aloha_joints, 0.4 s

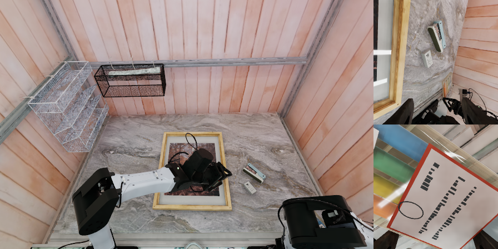R joints -98 73 36 -50 -3 -62, -13 -490 19, 5 -4 -100, -57 -82 1, 88. L joints -56 101 68 -3 13 -80, 242 -134 139, 23 -77 -59, 18 -56 81, 58. Camera -123 -7 828, 70 3 -72, 1 -100 -3
[-0.981, 1.765, 1.179, -0.059, 0.230, -1.404, 0.64, -1.702, 1.283, 0.627, -0.873, -0.061, -1.085, 0.97]

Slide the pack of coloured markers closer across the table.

[-0.981, 1.765, 1.179, -0.059, 0.230, -1.404, 0.65, -1.365, 1.217, 0.571, -0.877, -0.057, -0.713, 0.97]
